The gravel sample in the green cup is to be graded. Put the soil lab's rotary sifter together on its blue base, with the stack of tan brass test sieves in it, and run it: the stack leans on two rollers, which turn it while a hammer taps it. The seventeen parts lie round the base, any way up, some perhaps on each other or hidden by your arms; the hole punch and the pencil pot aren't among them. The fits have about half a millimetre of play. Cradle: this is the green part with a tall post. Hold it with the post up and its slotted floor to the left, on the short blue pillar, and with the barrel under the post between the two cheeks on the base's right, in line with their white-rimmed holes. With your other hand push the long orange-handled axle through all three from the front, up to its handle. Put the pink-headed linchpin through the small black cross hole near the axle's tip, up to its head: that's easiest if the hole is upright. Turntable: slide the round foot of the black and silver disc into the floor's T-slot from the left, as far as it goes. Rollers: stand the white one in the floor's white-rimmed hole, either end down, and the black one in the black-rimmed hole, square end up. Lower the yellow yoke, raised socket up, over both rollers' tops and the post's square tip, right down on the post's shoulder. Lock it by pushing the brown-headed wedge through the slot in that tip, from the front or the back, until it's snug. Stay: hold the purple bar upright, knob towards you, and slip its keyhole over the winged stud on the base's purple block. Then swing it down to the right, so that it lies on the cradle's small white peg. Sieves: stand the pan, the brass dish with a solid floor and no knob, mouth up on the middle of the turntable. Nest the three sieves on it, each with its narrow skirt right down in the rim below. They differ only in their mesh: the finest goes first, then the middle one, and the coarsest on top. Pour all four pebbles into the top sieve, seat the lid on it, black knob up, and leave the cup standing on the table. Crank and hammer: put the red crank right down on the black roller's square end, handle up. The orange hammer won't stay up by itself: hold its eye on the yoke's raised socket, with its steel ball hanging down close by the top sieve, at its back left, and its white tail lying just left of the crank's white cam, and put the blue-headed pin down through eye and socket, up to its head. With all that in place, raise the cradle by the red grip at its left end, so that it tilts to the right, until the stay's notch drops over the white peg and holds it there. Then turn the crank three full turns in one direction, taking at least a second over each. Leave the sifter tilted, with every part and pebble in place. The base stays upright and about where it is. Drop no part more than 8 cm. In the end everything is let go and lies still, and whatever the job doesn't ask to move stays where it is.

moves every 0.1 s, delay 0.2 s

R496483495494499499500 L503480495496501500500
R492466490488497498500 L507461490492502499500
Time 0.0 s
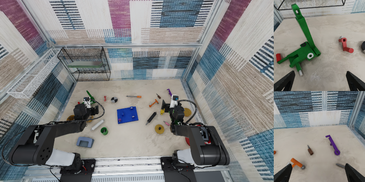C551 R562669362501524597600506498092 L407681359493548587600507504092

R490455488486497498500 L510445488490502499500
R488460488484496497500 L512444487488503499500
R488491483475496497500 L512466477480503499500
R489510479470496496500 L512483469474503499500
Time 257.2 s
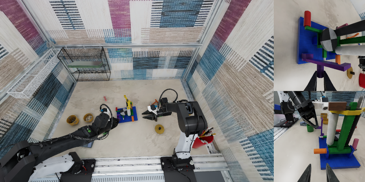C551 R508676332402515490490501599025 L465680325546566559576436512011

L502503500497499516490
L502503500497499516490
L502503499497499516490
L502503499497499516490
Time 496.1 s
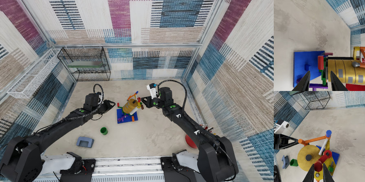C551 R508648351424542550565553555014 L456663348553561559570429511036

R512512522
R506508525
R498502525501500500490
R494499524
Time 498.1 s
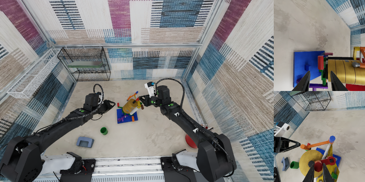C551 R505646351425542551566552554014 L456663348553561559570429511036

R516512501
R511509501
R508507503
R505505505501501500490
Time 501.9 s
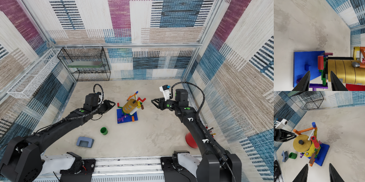C551 R526646346426542552567552553036 L456663348553561559570429511036

R501496496
R500496497
R500497499
R500498500
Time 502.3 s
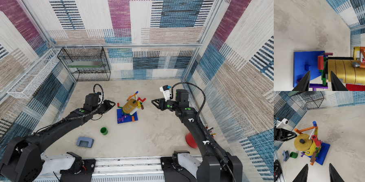C551 R526646345425542552566553553036 L456663348553561559570429511036

R500498501
R500498501
R500497502
R500498501
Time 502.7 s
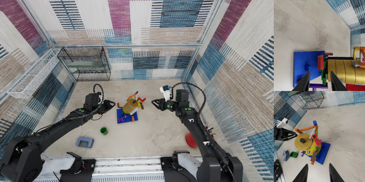C551 R526646345425542551566553553036 L456663348553561559570429511036

R500498501
hold
hold
hold
hold
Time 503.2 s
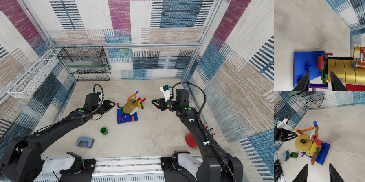C551 R526645345425542552566553553036 L456663348553561559570429511036

hold
hold
hold
hold
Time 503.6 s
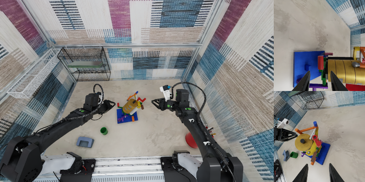C551 R526645345425542552566553553036 L456663348553561559570429511036

hold
hold
hold
hold
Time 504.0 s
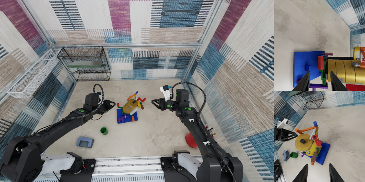C551 R526645345425542552566553553036 L456663348553561559570429511036

done
